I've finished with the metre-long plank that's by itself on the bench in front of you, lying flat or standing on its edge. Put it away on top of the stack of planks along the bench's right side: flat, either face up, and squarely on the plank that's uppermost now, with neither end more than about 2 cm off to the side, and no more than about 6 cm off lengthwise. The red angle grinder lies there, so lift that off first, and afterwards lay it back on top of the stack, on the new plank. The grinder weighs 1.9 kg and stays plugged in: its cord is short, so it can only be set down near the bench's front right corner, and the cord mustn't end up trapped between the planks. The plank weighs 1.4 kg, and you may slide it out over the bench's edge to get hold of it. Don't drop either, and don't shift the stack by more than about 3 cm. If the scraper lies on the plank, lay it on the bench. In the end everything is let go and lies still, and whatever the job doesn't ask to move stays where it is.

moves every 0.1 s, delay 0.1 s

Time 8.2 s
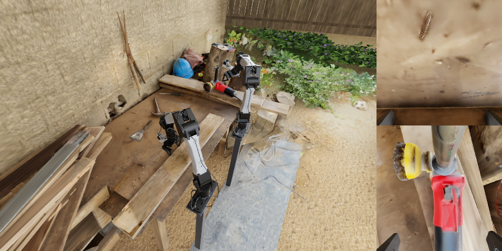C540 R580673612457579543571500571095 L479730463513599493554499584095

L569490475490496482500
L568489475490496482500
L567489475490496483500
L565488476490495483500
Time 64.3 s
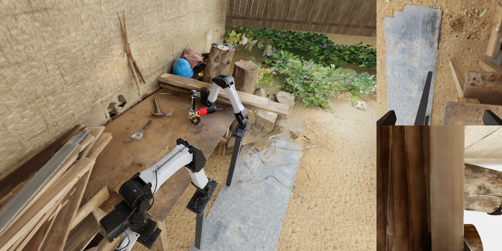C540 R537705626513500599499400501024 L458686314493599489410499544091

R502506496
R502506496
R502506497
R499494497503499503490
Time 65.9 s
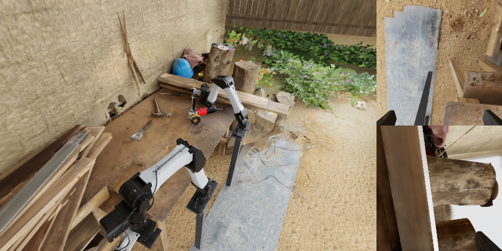C540 R537699625515492599507401491070 L458686314493599489410499544091

R506577495475498475500
R506577495475498475500
R506577495475498475500
R506577495475498475500
R506577495475498475500
R506577495475497475500
R506577495475497475500
R505577495475497475500
R504577494475497475500
R500500500500500500500
hold
R501502501
R501502501
R501503501
R500503501
R500502501
R500503500
R500503500
R499516498494499493524
R499529496489498487524
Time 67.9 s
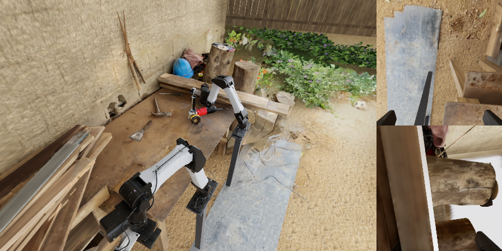C540 R537698624515491598508401490076 L458686314493599489410499544091

R496540493484495481513
R494551490478492476500
R492553482475487476500
R490554476474484477500
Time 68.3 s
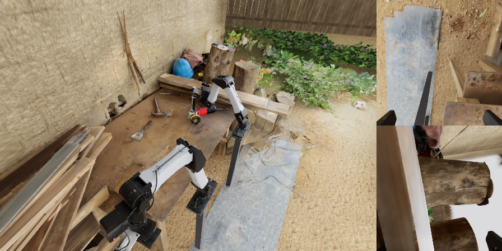C540 R537697623512491599507401490094 L458686314493599489410499544091

R490545474475485485500
R488532475477486493500
R491529479476491498500
R495533481473496500500
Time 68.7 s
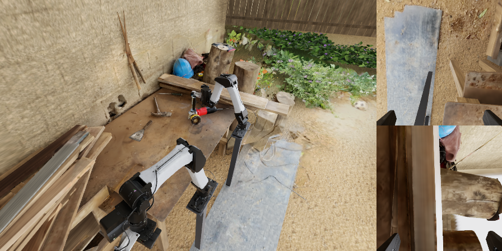C540 R534701617499503600505400503094 L458686314493599489410499544091

R499538483471500501500
R502540484470503502500
R503537485470505504500
R505535484469506504500
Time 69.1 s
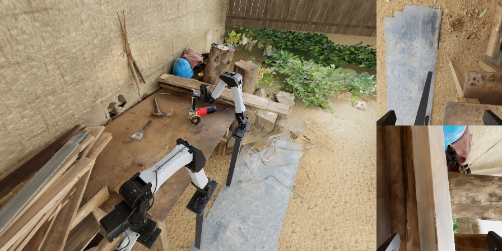C540 R530700615495517598520404518094 L458686314493599489410499544091

R507533483469506505500
R509532481469506505500
R511532480471508505500
R512531480472509505500
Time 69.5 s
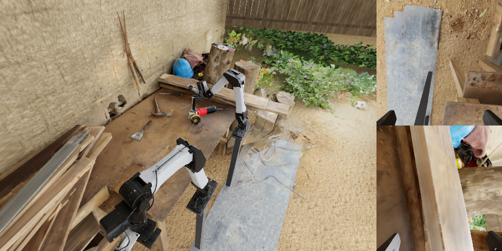C540 R527700615494533594538414533094 L458686314493599489410499544091

R513530481475512505500
R514527482477514505500
R515525483480517505500
R514527483481518504500
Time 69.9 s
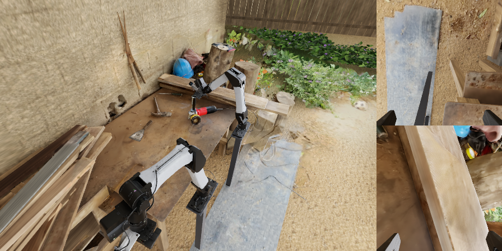C540 R526700615496544590557428538094 L458686314493599489410499544091

R515530482481520503495
R518535482481521501495
R521535482481522500500
R522533482481522500500
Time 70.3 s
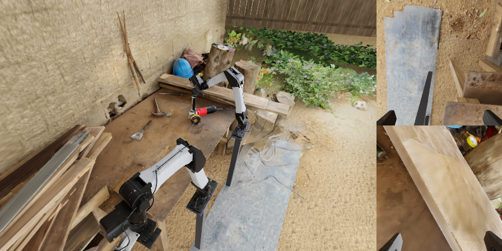C540 R522698616500550586577445533090 L458686314493599489410499544091

R522530482482522500500
R523528481483522500500
R524529481483522500500
R524529481484522500500
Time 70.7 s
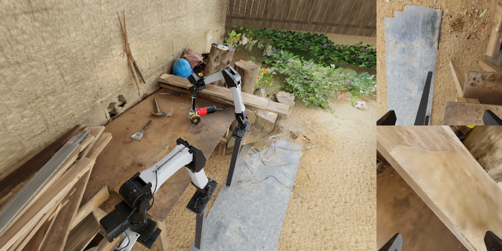C540 R520698617505557582591463520090 L458686314493599489410499544091

R525528482486522499500
R525528482487522499500
R526527484489523498500
R527525485491524497500
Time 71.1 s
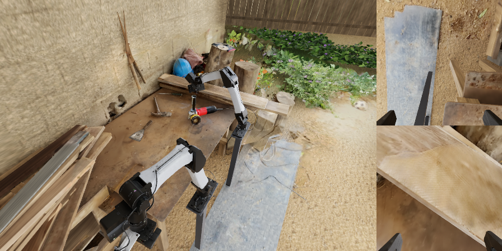C540 R519699619510562578598480503090 L458686314493599489410499544091

R528523486492525497500
R529522486492525496500
R529520486493525496500
R530520486493525496500
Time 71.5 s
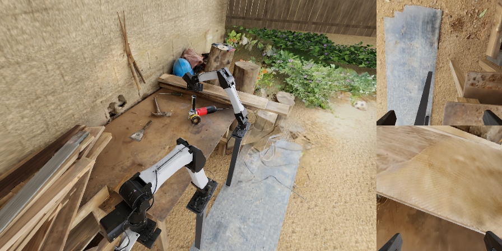C540 R517700621516564575598497481090 L458686314493599489410499544091

R532520485492524495504
R533519485492523494500
R534518484491519491500
R534518482491516488500
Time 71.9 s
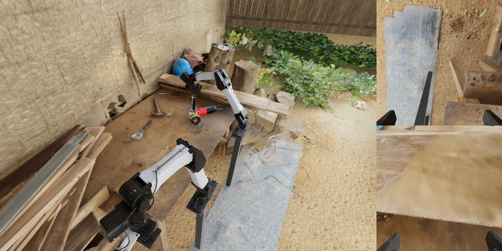C540 R515701623521565573591514462093 L458686314493599489410499544091

R535517481490511485500
R536517481490507482500
R536516481490504480500
R535516482490503480500
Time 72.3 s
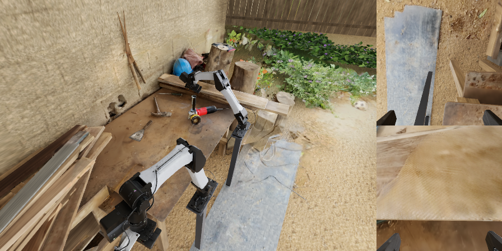C540 R516701623523567571586520454093 L458686314493599489410499544091

R534516482489502479500
R534516482489502479500
R532516482489501480500
R528514483490501482500
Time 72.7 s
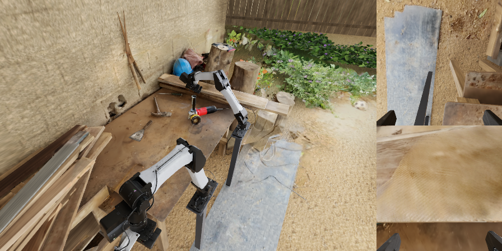C540 R518702623527566570586516452093 L458686314493599489410499544091

R524510484491500485500
R521508485491500487500
R517508487492500490500
R514506489493500492500
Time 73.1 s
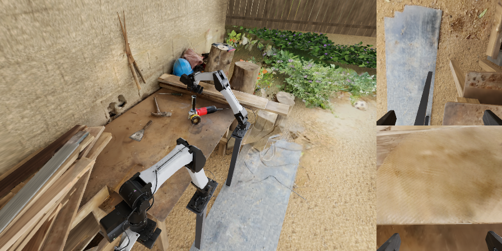C540 R521704621532566568587508451093 L458686314493599489410499544091

R510505491495500494500
R508504493496500496500
R504503496497500497500
R501500498
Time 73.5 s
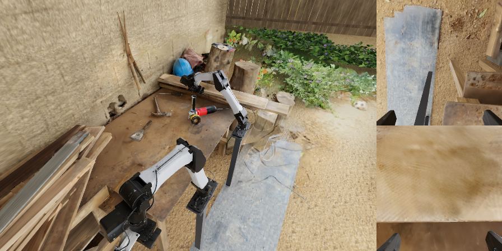C540 R524705619536567565587501451093 L458686314493599489410499544091

hold
R497497501
R496496502502500503500
R496496503502500503500
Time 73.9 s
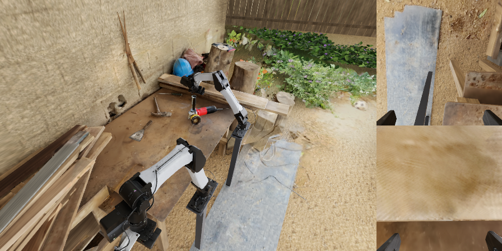C540 R525706618538568563587498451093 L458686314493599489410499544091

R496496502
R497496502
R497496502
R497496501
R498497501
R499497500
R499497500
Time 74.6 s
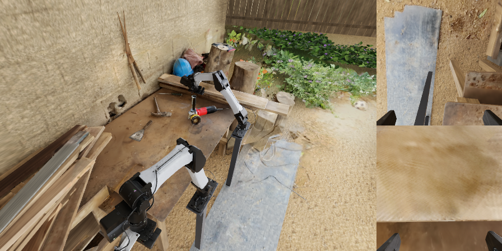C540 R524706619537568564587499451093 L458686314493599489410499544091

R500498500
R500498500
R502497502
R504497505
R507496510499501501500
R509496514
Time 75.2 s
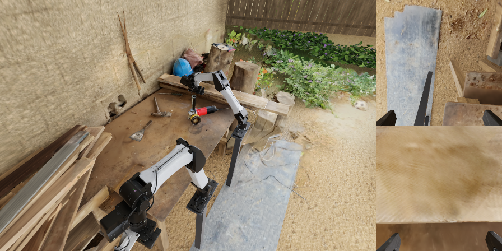C540 R525706619537567564587500450093 L458686314493599489410499544091

R509497516
R510498518
R511498518
R513498521
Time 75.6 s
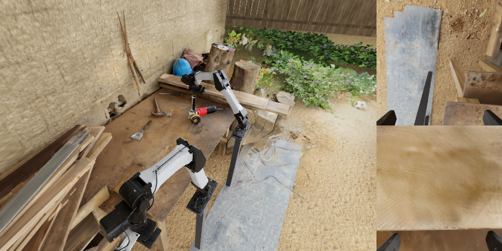C540 R525705621535570562587501450093 L458686314493599489410499544091

R515498522502501497500
R515498523503501497500
R516499523503501497500
R516499524503501497500
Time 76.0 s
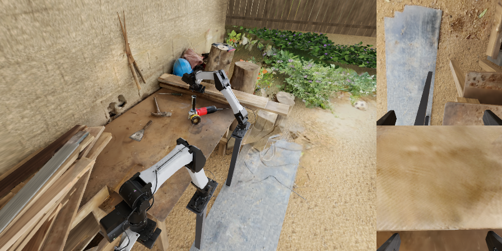C540 R526705623534571562587502450093 L458686314493599489410499544091

R516499524503501496500
R516499521503501496500
R514499519503501496500
R513500517503501496500
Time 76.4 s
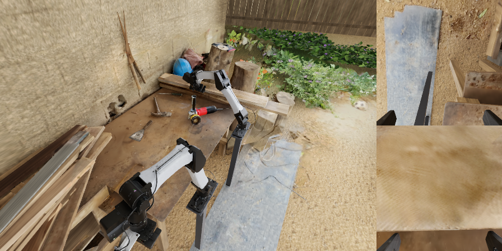C540 R527705625533571562587502451093 L458686314493599489410499544091

R513500516503501496500
R513500516503502496500
R513500516503502496500
R512500514503502496500
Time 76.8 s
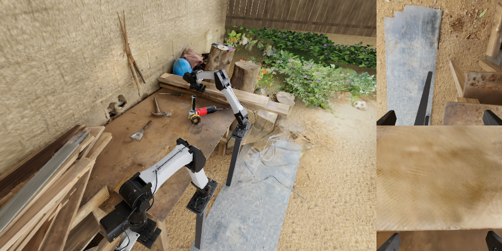C540 R527705626533571562587502451093 L458686314493599489410499544092

R511501512503502496500
R509502509502502496500
R508502507502501497500
R507502507502501497500
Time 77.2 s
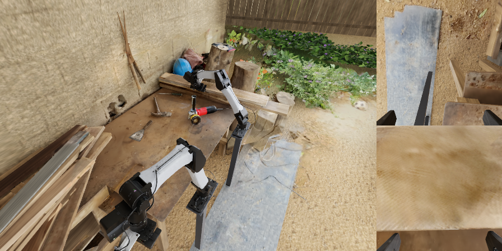C540 R528704627534570563587502451093 L458686314493599489410499544092

R507502506502501497500
R507503505502501497500
R506503504501502497500
R505503503501502498500
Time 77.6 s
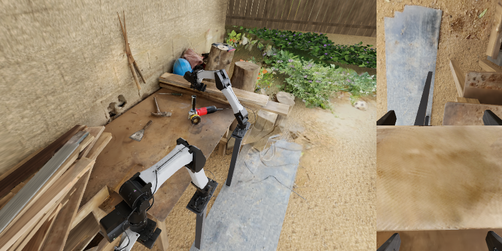C540 R529704628534570563587502451093 L458686314493599489410499544092

R505503503501502498500
R505503502
R505503502
R505503502501504498500
R505503502501506499500
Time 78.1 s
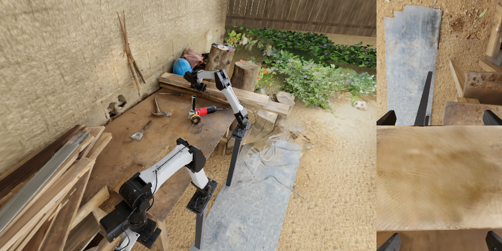C540 R529704628534569563587501452093 L458686314493599489410499544092

R505503502501507499500
R506502501501509499500
R507502501502508500500
R507502500502507500500
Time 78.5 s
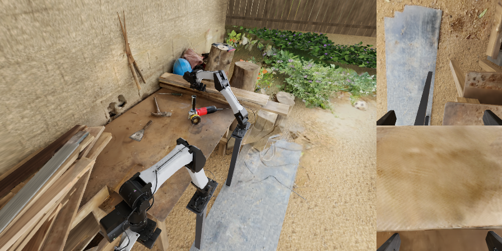C540 R528704629537569562586499450093 L458686314493599489410499544092

R507502499502506500500
R507502499502506500500
R507502499502506500500
R507502499502505500500
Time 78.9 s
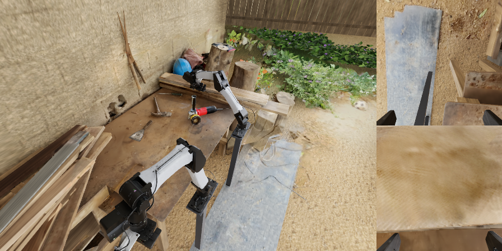C540 R528704629537569562586499449093 L458686314493599489410499544092

R507501499502505500500
R507501499502505500500
R505499495502505500500
R503496492502505500500
R501489485501502500500
R499481479501499499500
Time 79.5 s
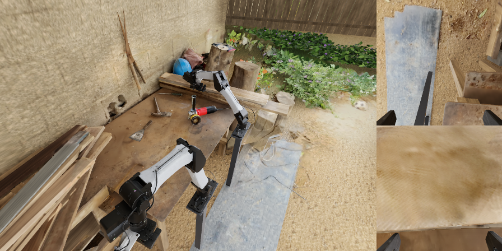C540 R528704629537569562586500448093 L458686314493599489410499544092

R501473478500492499500
R502465477499484500500
R499457480498477503500
R494453484498472505500
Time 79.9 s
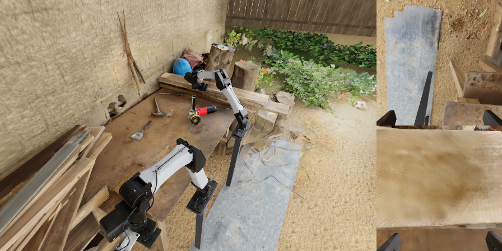C540 R533701626538567564588495453093 L458686314493599489410499544092

R489458487497469506500
R486467485495467506500
R483473484493465505500
R481475482493464505500
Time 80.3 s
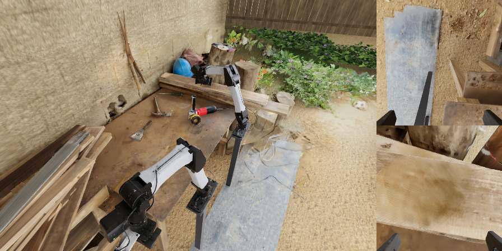C540 R538688626524566571596495472093 L458686314493599489410499544092

R479479477493463505500
R477482471493462506500
R475488465493461506500
R474492462494461506500
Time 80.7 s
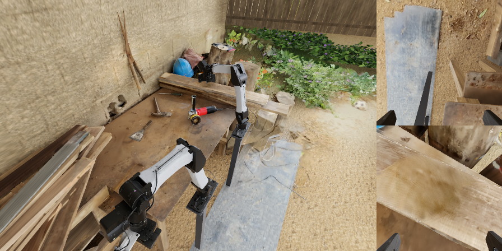C540 R541683624507569572600492498093 L458686314493599489410499544092

R474494460494461506500
R473494459495461506500
R473492458495461507500
R474492457495461507500
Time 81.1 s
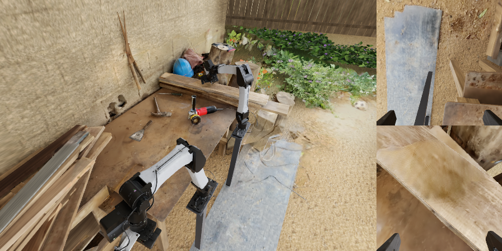C540 R542682617489572568596491525093 L458686314493599489410499544092

R474492456495461507500
R475492455495461507500
R475493453495460507500
R476494451494460507500
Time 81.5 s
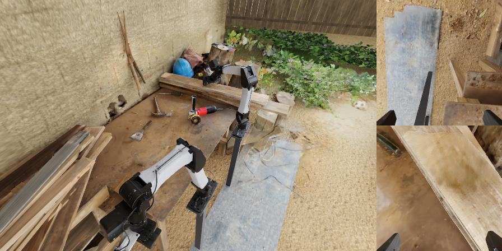C540 R542681610472574561586491550093 L458686314493599489410499544092

R478495449494460507500
R479496446493460506500
R480497444492460506500
R480496442492459506500
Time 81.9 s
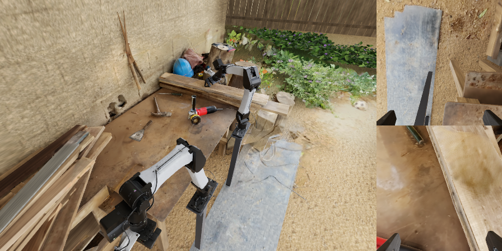C540 R543681604458575551569490571093 L458686314493599489410499544092

R481497441491459506500
R481497440491460506500
R480500441492460507500
R479502443493460508500
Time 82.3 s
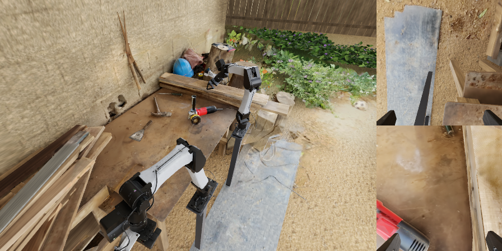C540 R544683596448578534546492588093 L458686314493599489410499544092

R479507445493461508500
R479514446492462508500
R479521445490462507500
R480525445489462507500
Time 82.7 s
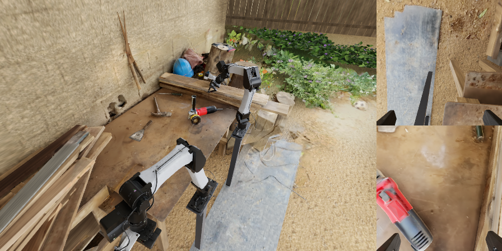C540 R543686589442579519519490598093 L458686314493599489410499544092

R481523446489464507500
R482517448489467508500
R483511452489472508500
R483507454489476509500
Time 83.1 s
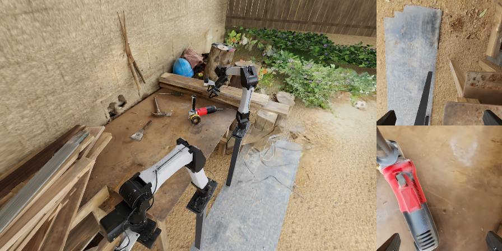C540 R542695583442581502491492599093 L458686314493599489410499544092

R484504456488479509500
R484502457488481509500
R484501458487483508500
R483500458487485508500
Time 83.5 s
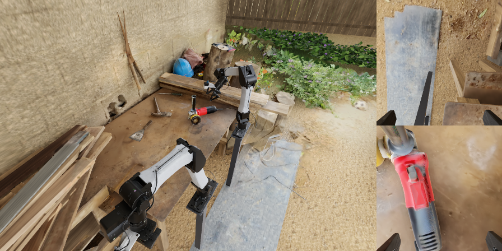C540 R542699581443582493477492597093 L458686314493599489410499544092

R483499459487486508500
R483498459487486509500
R484497461486488509500
R484495462486490508500
